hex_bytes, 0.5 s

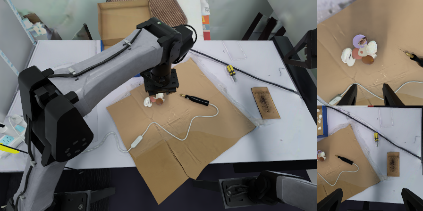R 341 248 241, -5 88 47, 100 2 9, 92. L 23 470 273, 5 100 4, 99 -5 15, 41. Camera 564, 3 90 43, 100 -3 0

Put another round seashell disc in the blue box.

8008008008008008000008058018BC7FB80C81A8DB
